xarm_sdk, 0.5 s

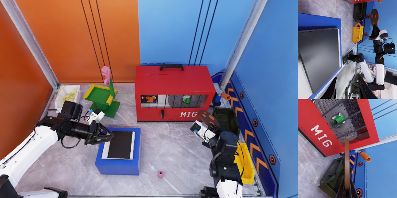R 283 -343 207, 95 -10 -30, 22 -47 85, 6. L 225 100 217, 1 -89 -46, -1 -46 89, 35. Camera -127 -58 873, 65 -1 -76, -1 -100 0
right.set_servo_cartesian([283.0, -342.6, 206.7, 109.6, -24.9, 75.3])
right.set_gripper_position(53)
left.set_servo_cartesian([224.8, 100.0, 217.0, 117.2, -0.4, 0.1])
left.set_gripper_position(315)

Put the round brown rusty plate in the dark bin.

right.set_servo_cartesian([276.1, -413.7, 199.7, 121.3, -29.5, 45.4])
right.set_gripper_position(0)
left.set_servo_cartesian([224.6, 100.1, 216.7, 117.1, -0.4, 0.1])
left.set_gripper_position(325)
